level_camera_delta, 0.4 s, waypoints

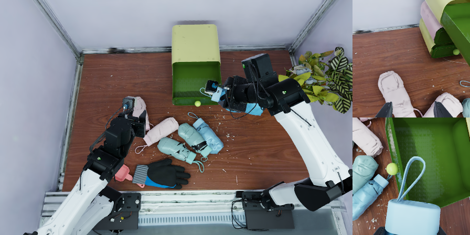R 149 644 323, -43 82 37, 20 -31 93, 46. L -153 704 287, 17 48 86, 98 0 -19, 41. Camera 927, -2 93 35, 100 2 0

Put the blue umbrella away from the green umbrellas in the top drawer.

R438511607515478491471 L500500500500500500501
